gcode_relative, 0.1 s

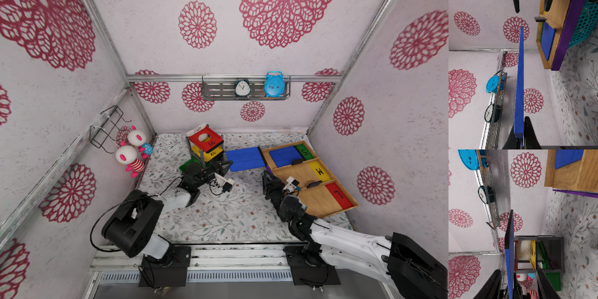R 281 -126 205, 97 26 -4, -3 -4 -100, 40. L 340 31 220, 53 -85 0, 0 0 -100, 6. Camera -61 61 800, 64 0 -77, -1 -100 0

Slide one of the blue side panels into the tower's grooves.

T1 G91 G1 X-0.8 Y0.9 Z-0.3 A-0.2 B-0.2 C0.1 S40.0
T2 G91 G1 X0.0 Y0.0 Z0.0 A0.0 B0.0 C0.0 S0.0
